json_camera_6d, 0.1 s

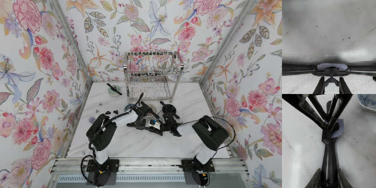R 76 269 905, -80 25 54, 17 -77 61, 26. L -11 248 895, 7 55 83, 99 9 -14, 24. Camera 887, 1 -62 -78
{"right": {"position": [0.076, 0.269, 0.905], "rotation": [-0.571, -0.582, -0.578, 0.168, -0.773, 0.612], "gripper": 0.026}, "left": {"position": [-0.011, 0.248, 0.895], "rotation": [0.148, -0.830, 0.538, 0.987, 0.085, -0.140], "gripper": 0.024}}

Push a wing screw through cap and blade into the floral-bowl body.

{"right": {"position": [0.076, 0.269, 0.905], "rotation": [-0.572, -0.583, -0.577, 0.168, -0.772, 0.613], "gripper": 0.000}, "left": {"position": [-0.010, 0.242, 0.894], "rotation": [0.146, -0.833, 0.534, 0.987, 0.088, -0.133], "gripper": 0.012}}
